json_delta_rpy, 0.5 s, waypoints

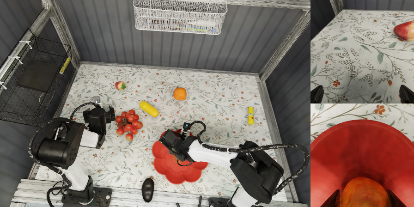R 245 -88 24, 46 -9 -88, -18 -98 1, 60. L 396 336 58, 85 31 -42, 29 -95 -10, 96. Camera -80 20 905, 53 3 -84, 8 -100 1

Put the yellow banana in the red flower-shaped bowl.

{"right": {"position": {"x": -2.6, "y": 16.5, "z": 96.7}, "rotation": {"roll": -0.8, "pitch": 1.1, "yaw": 7.3}, "grip": 0.69}, "left": {"position": {"x": 0.0, "y": 0.0, "z": 0.1}}}
